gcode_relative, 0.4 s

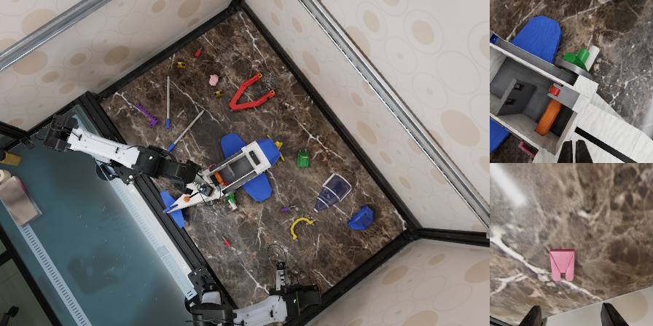R 205 -467 58, -10 -22 -97, 86 -51 2, 45. L 215 17 152, 35 -47 -81, -90 -40 -15, 3. Camera 262 -157 1346, 9 12 -99, 81 -59 0

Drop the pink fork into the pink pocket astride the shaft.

T1 G91 G1 X-1.1 Y-1.7 Z-4.0 A0.8 B-0.3 C-0.3 S46.0
T2 G91 G1 X0.0 Y0.0 Z0.0 A0.0 B0.0 C0.0 S2.3
